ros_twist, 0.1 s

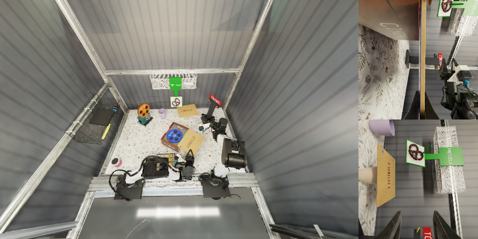R 428 -256 234, 78 63 -2, 3 0 100, 44. L 192 -145 94, 98 -18 0, 1 2 100, 4. Camera -135 -67 901, 63 1 -78, -2 -100 -2

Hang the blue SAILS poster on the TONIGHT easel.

right_twist: {linear: {x: 0.000, y: 0.000, z: 0.000}, angular: {x: 0.00, y: 0.00, z: 0.00}}
right_gripper: {position: 0.044}
left_twist: {linear: {x: -0.015, y: -0.025, z: -0.002}, angular: {x: 0.00, y: 0.00, z: 0.00}}
left_gripper: {position: 0.000}
